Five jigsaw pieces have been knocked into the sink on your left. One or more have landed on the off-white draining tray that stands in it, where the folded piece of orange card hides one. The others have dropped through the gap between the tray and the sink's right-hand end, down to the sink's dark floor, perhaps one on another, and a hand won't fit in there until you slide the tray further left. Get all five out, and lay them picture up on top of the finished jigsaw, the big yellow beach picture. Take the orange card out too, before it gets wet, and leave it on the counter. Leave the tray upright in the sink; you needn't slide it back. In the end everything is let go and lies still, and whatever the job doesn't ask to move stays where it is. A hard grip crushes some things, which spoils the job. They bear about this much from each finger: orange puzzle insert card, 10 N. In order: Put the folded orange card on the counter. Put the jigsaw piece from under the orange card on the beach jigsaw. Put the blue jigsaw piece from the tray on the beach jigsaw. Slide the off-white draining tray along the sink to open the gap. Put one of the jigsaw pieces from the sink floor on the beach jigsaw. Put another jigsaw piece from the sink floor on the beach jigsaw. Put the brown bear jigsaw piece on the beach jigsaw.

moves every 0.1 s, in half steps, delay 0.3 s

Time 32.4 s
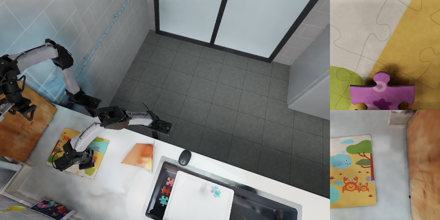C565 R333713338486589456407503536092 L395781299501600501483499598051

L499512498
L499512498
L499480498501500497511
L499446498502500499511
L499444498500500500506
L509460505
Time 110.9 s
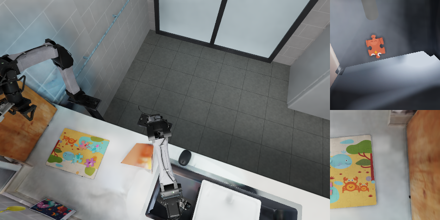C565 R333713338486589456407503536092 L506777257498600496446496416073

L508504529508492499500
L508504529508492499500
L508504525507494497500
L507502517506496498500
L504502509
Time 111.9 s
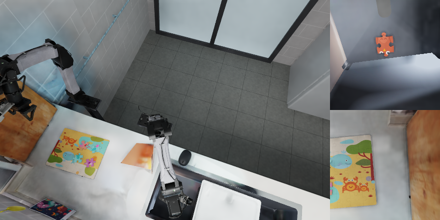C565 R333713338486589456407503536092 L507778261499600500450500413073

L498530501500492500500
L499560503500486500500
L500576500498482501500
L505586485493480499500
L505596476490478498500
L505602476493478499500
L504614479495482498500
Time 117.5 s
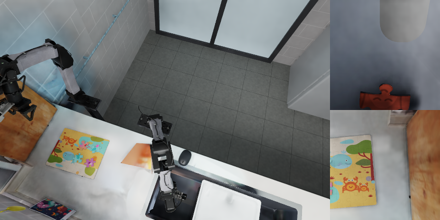C565 R333713338486589456407503536092 L505831263499600500466499406073

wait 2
L499514503
L499528503
L500534504
L498540510
L495546519
L494552527507500501500
L495548528509500501500
L495542528510500502500
L496538528510500502500
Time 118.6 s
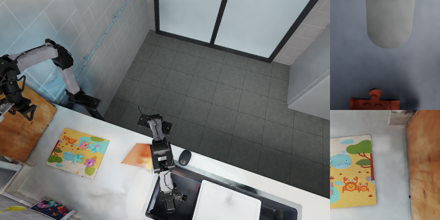C565 R333713338486589456407503536092 L505832261500600496466496406073

L496536528509500501500
L494536527509500501495
L494534527507500501495
L496530526507500501492
L496524521507500501492
L496524521507500501492
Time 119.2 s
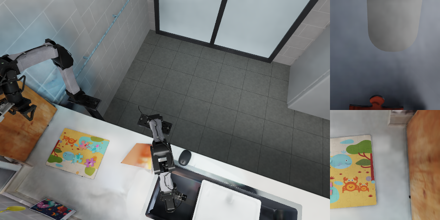C565 R333713338486589456407503536092 L505834262499600497466497406069

L495522519505500502492
L495522519505500502492
L493522520505500502492
L493522520505500502492
L493520520505500502492
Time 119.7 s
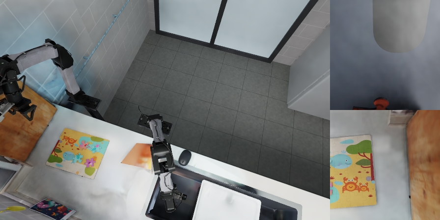C565 R333713338486589456407503536092 L505834262500600498466498406054

L494520522505500502492
L492518523505500502492
L492518523505500502492
L494518522505500502495
L495518524505500502495
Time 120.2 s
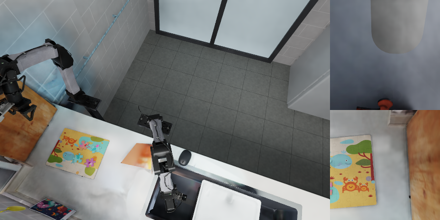C565 R333713338486589456407503536092 L505834262500600498466498406044

L495472519505500502506
L497424514505500502500
L500378511
L501334508
L502356499
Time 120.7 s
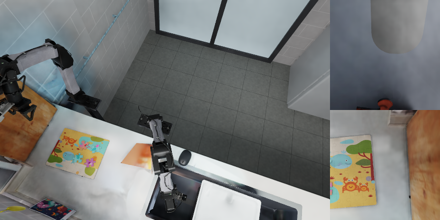C565 R333713338486589456407503536092 L505834263500600499466499406044

L498358510
L494362522508500503500
L494338522509502505500
L499358507
L497350503
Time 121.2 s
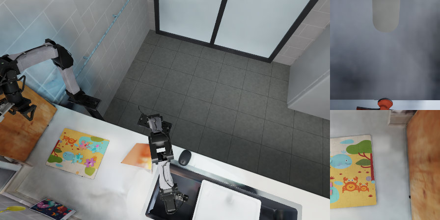C565 R333713338486589456407503536092 L505813262500600499466499406044

L496348517
L495332524506502504500
L495358519
L495400524
L494444531506502504500
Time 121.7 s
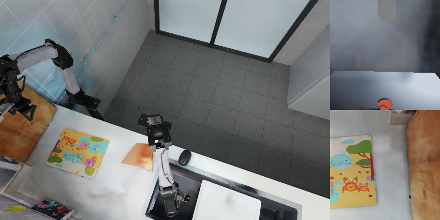C565 R333713338486589456407503536092 L506790260500600499466499406044

L494464531508502503500
L496464521
L495464515
L498466510
L499468503
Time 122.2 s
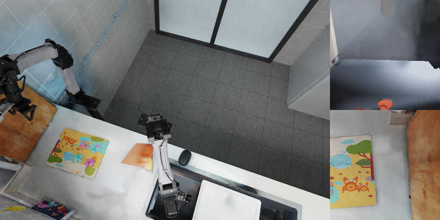C565 R333713338486589456407503536092 L505782261500600501466501406044

L499476498
L501490497
hold
L500506500
L499506498
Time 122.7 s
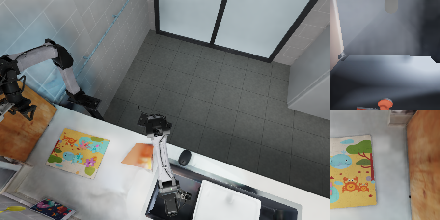C565 R333713338486589456407503536092 L505777263500600500465500406044

L499506498
L499506498
L499506498
L499504498
L499504498
L499504498
L500504500
L494504496
L477504488498506501500
L451502477498514501500
L419502463498524501500
L381502450497536499500
L350508453500544500500
L325512468503550501500
L306512482503554501500
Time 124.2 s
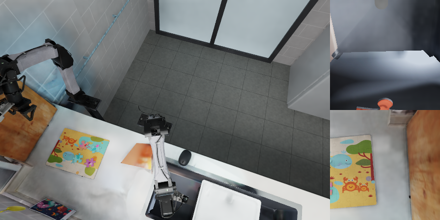C565 R333713338486589456407503536092 L496775257500600496456497410044

L287512499502560499500
L269512518502564499500
L257514542504566498500
L255516567504568498500
L258518596504568498500
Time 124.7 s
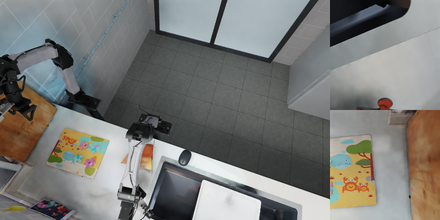C565 R333713338486589456407503536092 L454774250497600492425493434044

L266518625503568497500
L278520648503568497500
L297520667501566497500
L319524679501564497500
L348524684501558497500
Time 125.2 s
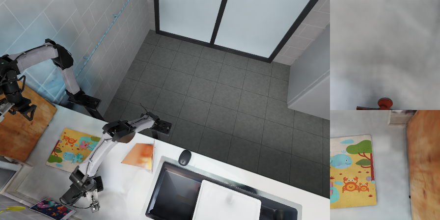C565 R333713338486589456407503536092 L401773268491599492403489477044

L370524681500554496500
L395524673500548496500
L420524654500542496500
L445526632502534495500
L465526602501526493500
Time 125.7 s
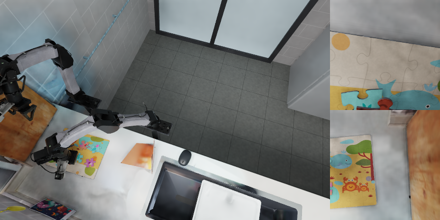C565 R333713338486589456407503536092 L365774306485599495403486519044

L481524567501518493500
L494524533501510493500
L501524513501506493500
L503524507499504494500
L502524506499502494500
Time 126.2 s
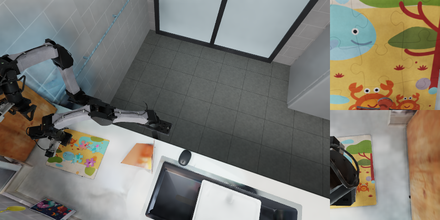C565 R333713338486589456407503536092 L356774326484599498408486536044

L502524506500502496500
L502524506500502496500
L502522506
L503520503
L503516501
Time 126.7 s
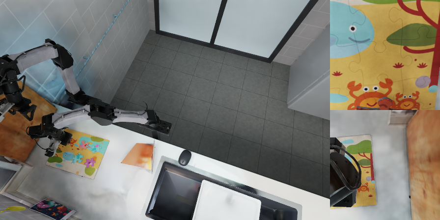C565 R333713338486589456407503536092 L356774326484599498408486536044

L503510501
L500506500
hold
L496498500
L496496500
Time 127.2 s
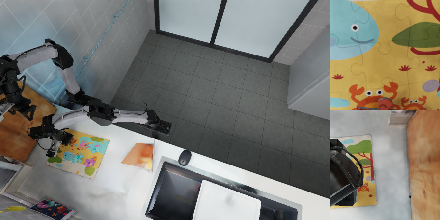C565 R333713338486589456407503536092 L357777326487599499407489536044

L497498499
L497498499
hold
L498496501
L498496501
L500496500
L500506500
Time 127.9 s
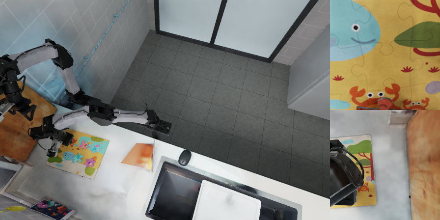C565 R333713338486589456407503536092 L357778326487599499407488536044

L500518500
L500526500
L496524500
L493512499
L491502499
L491502499499500503518
L490502498499500503518
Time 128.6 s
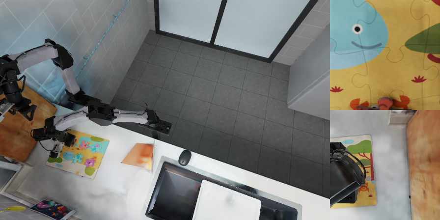C565 R333713338486589456407503536092 L358782326489599499407490536044

L495502498499500503512
L502504495
L505504496
L506504498
L513464501
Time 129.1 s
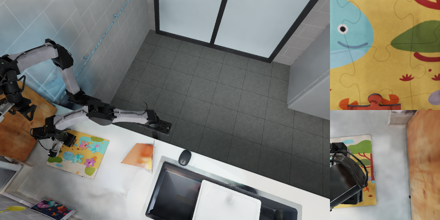C565 R333713338486589456407503536092 L356782327486599498408488537061

L520424502
L530386505
L537348506
L529364503
L523390503
L520424500
L518446501
L511448500
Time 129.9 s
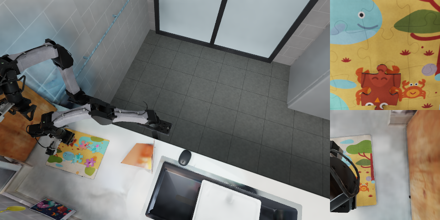C565 R333713338486589456407503536092 L359769328487599499408489537062

L508448499
L504450498499500507500
L501456497499500507500
L498474496
L501496497
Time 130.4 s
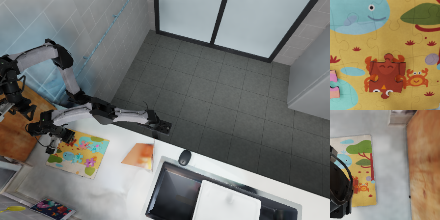C565 R333713338486589456407503536092 L361766328489599499408490537062

L501510497
L501512497
L499512498
L500512500
L498510501
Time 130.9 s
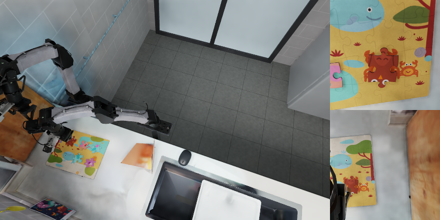C565 R333713338486589456407503536092 L361761328486599498408487537062

L498510501
L498510501
L498510501
L498510501
L498510501
L498510501
L498510501
L498510501
L498508501
L498508501
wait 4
